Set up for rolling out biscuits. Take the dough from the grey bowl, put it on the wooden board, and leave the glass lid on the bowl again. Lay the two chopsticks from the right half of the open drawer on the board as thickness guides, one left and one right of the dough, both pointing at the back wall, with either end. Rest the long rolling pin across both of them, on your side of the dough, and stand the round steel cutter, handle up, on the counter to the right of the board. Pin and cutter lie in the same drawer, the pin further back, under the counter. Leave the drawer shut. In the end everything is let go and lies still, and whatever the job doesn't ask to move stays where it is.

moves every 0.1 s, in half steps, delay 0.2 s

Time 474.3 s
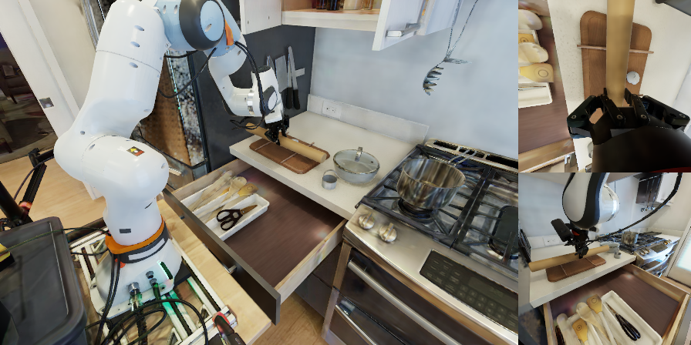C536 R521640503524594524567466566044e456513408

R502532498
R502526498
R502520498
R502516500
R504514500
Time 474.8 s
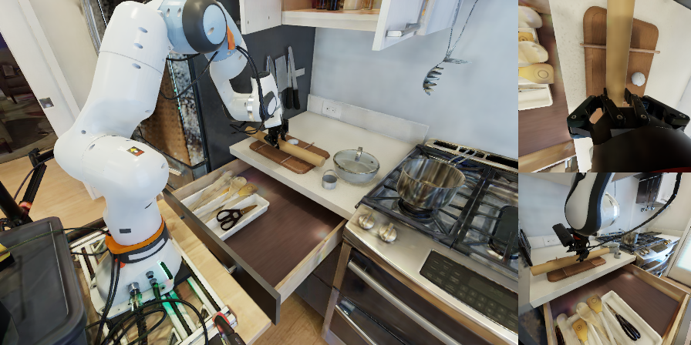C536 R521644502524594524567466566044e456515409

R504514500
R504514500
R504514498
R504510498
R502506500
hold
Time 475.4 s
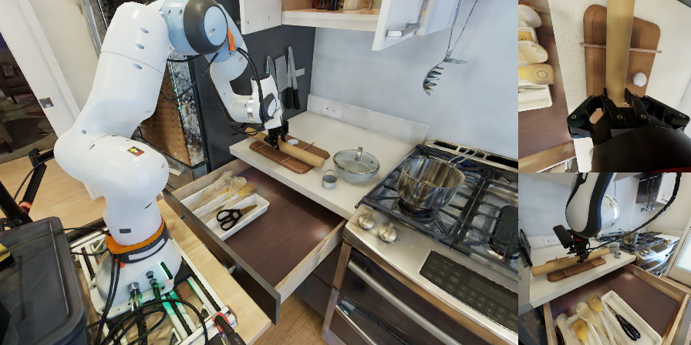C536 R521646502524594524567466566044e457516410

hold
R502496502
hold
hold
hold
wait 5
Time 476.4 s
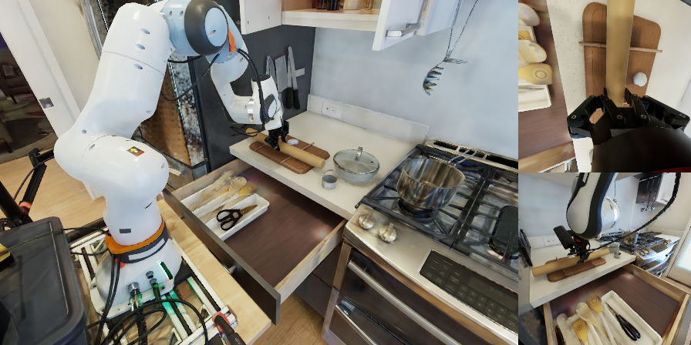C536 R521646502524594525567465566044e457516410

hold
R498500500498500500523
R498500500498500500523
R498500500498500500523
R496502496498500502516
R489482487498500502506
R482460480
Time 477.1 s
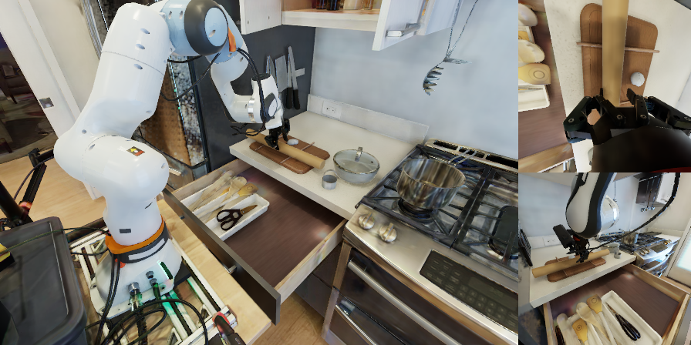C536 R522645503525594525567465566063e457516410

R472428459496494504500
R462402436496490504500
R456422391493472505500
R454450353491458507500
R458492313489442509500
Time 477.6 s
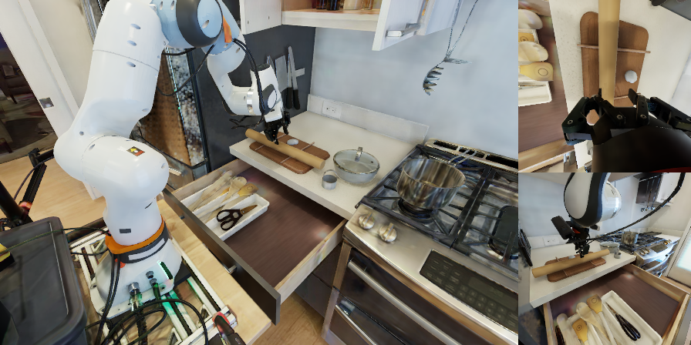C536 R521633500524593526564465568066e455509403

R462520293489434511500
R463532287491428509500
R462534291493426507500
R464532295493424505500
R464530297493424505500
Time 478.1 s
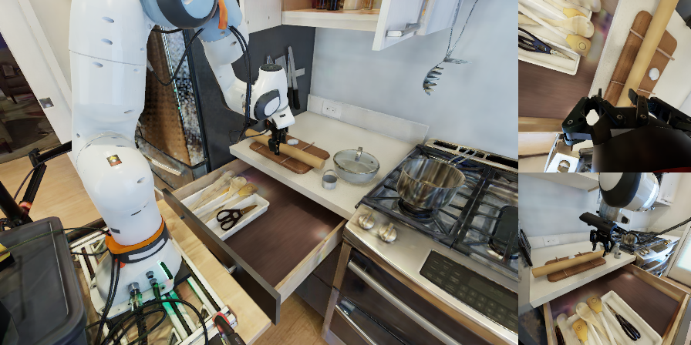C536 R517634470509596525539474588066e457498385

R463528299491424505500
R463526301491424507500
R463526305493426507500
R462526309493426507500
R464526312493426507500
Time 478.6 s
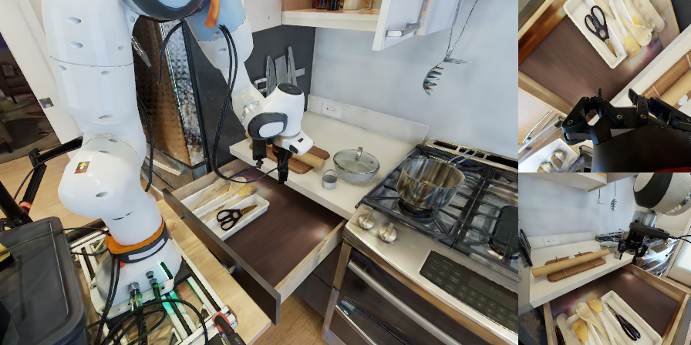C536 R515641433494598520495480598066e456494371

R466526312493426507500
R466528310493428505500
R463528307493430505500
R448528310495440506500
R434524315496450504500
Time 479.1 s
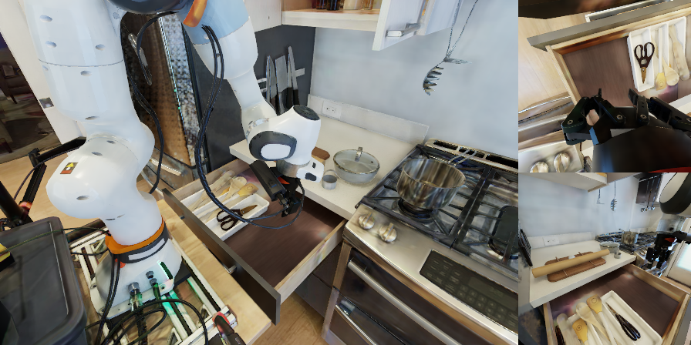C536 R511647398482598509454484587066e455492363

R413520325498466502500
R400518331498476500500
R400524350498484496500
R403534364501490494500
R425566406501492494500
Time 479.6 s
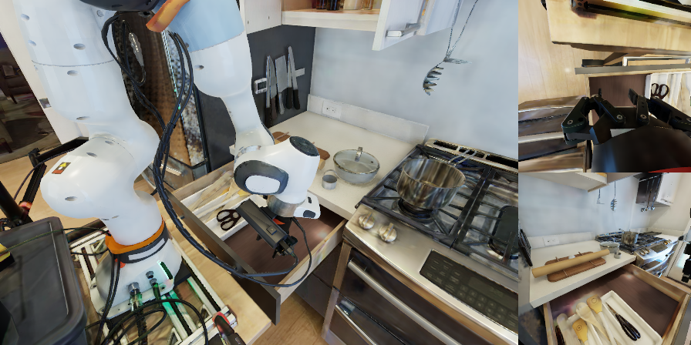C536 R497653361476597502435483574066e454491356

R446598440501494494500
R470612479502494496500
R483622504
R492604515
R502584516
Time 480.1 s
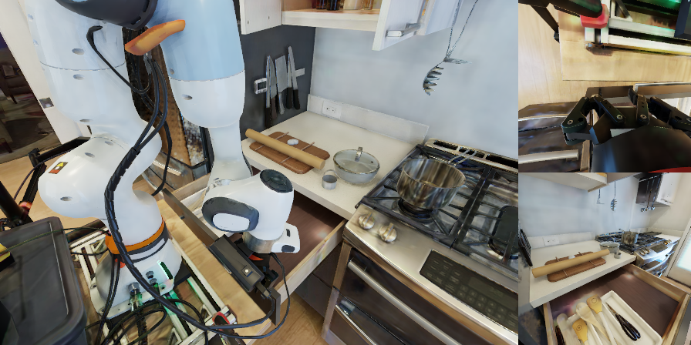C536 R487664348479598500433485572066e460494350

R507556511
R510534505
R510518501
R508510501
R506508501
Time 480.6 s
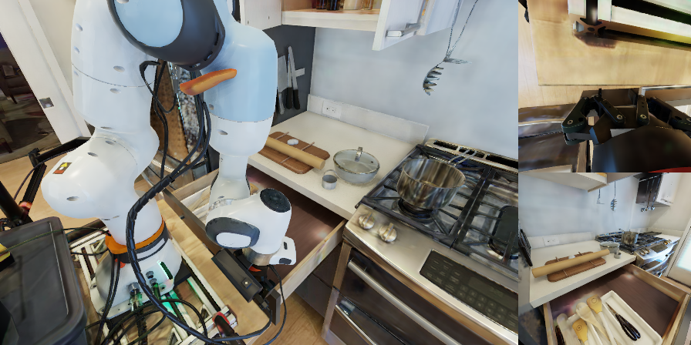C536 R485675350477597501433483572066e475503349

R504508502
R500506502
R500504502
hold
hold
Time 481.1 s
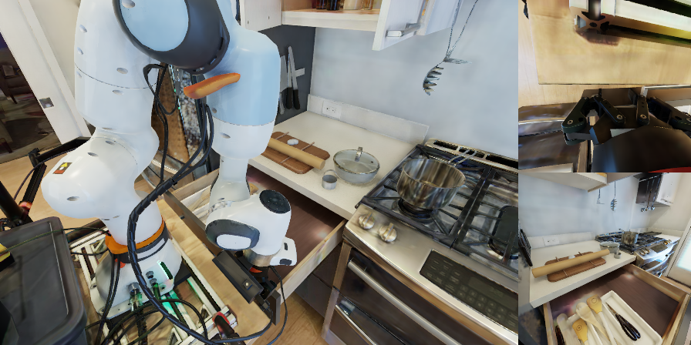C536 R486676350478598501432484572066e477505349

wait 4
R506498505
R511498511
R518500518
R522500524500500498500
R531504535501500494500
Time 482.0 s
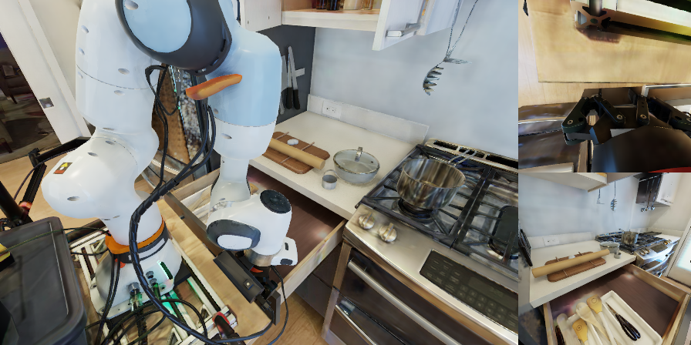C536 R488676350479598501432485572066e477505349

R538506546499500490500
R560510564500500482500
R579512580498502476500
R599518598501502470500
R612524607501502466500
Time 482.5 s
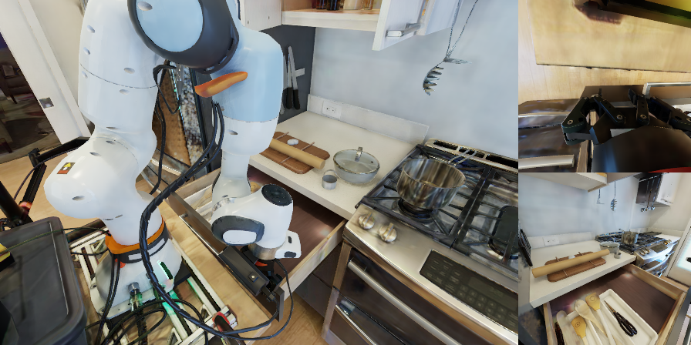C536 R494677356486599500431490572066e479506354

R620532612505504466500
R622538612507504469500
R622544610509504471500
R622548606509504471500
R622550606511504471500
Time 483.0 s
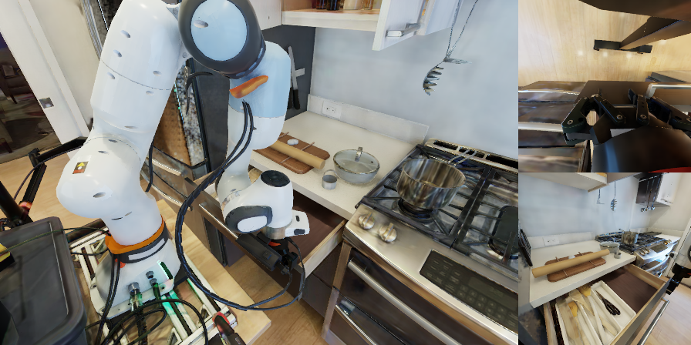C536 R512680375505600503430502571066e484513367

R622550606511504471500
R624550607513504471500
R626548607513506471500
R628542609513506471500
R630538611515506469500
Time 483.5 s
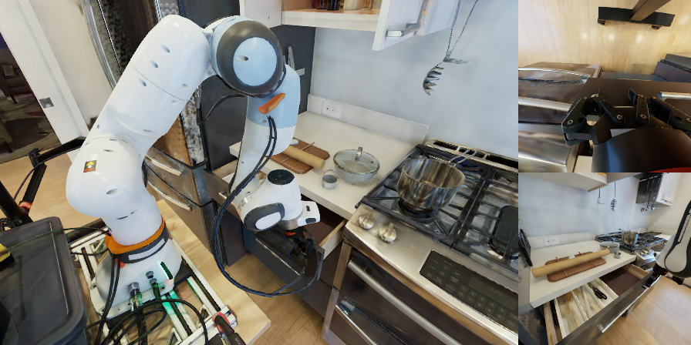C536 R528686391519598508430508571066e490524377

R628532609515504469500e529588537
R626528607517504470500e527588531
R613524594515504473500
R602520582514504477500
R584516565512504481500
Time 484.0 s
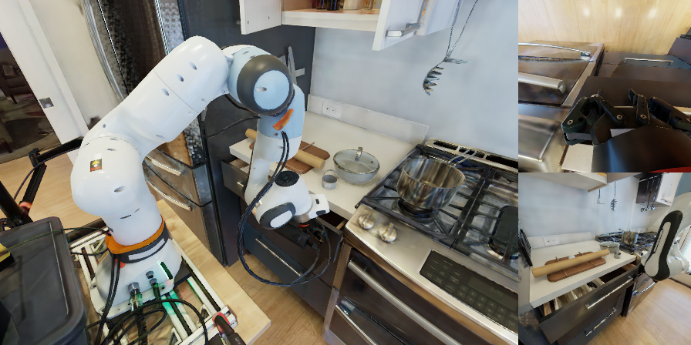C536 R547692409535592516432513572066e495537384

R569512551510504485500
R555510538507504487500
R545508531505506490500
R536504524503506492500
R530502519503506494500
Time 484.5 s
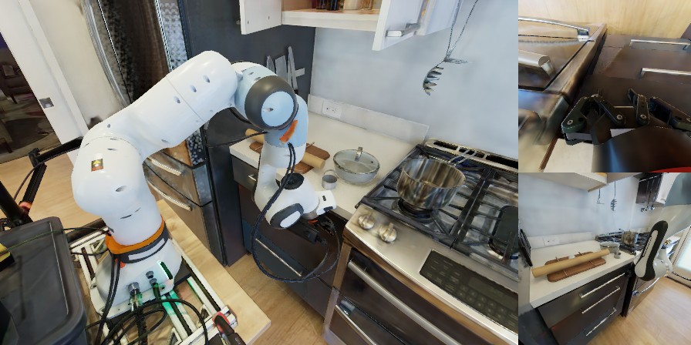C536 R559694419543588522433515572066e497546387

R527500517502506496500
R525498514502504496500
R523498510502504496500
R519498508
R519498508
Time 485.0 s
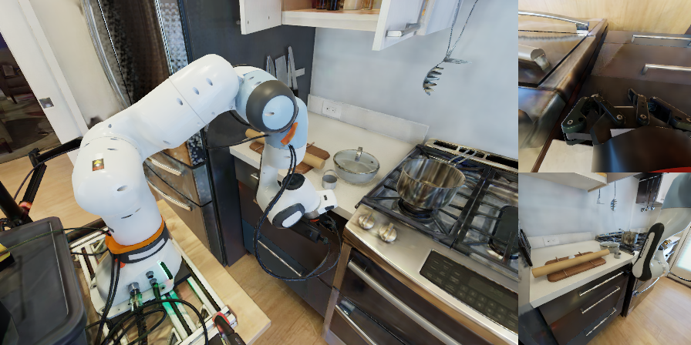C536 R561694421544587523433515573066e497548388

R517498508
R518498506
R518498506
R514498503
R512498501
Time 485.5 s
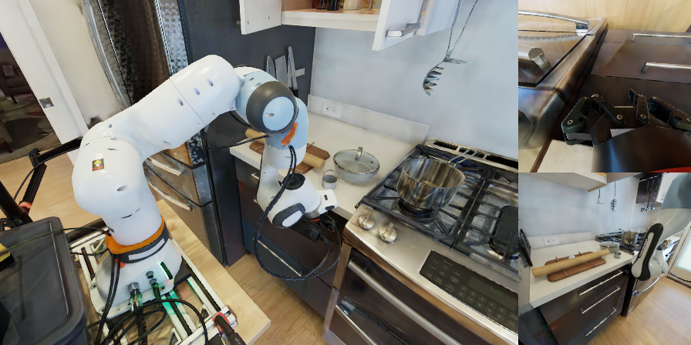C536 R562695422545586523434515574066e497549388

R510496501
R510496501
R493486491498500504500
R478478480495502510500
R452462461492502517514
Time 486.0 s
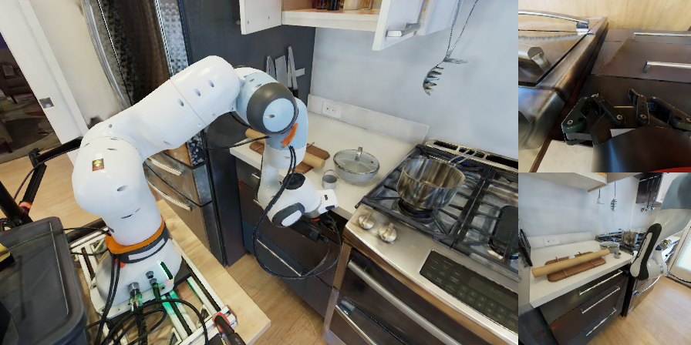C536 R563695422545586522434516574066e497548388

R423446442488500525514
R408440435487498529518
R398440432485498531508
R403450440487498527508
R411460449490498523500
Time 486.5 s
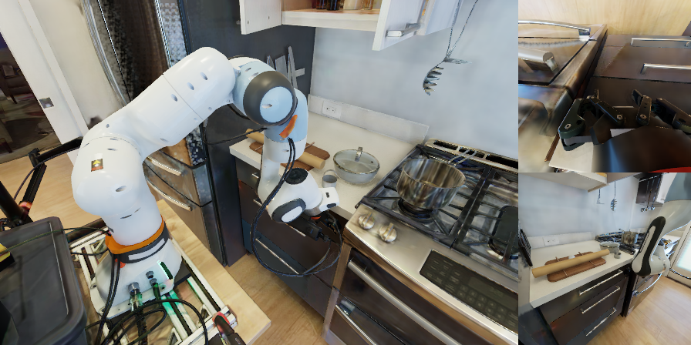C536 R560690418541589519435514574083e496542387

R424474458492498519500
R435484466492498515500
R445490470493498513500
R450492475495498512500
R452494475495498512500
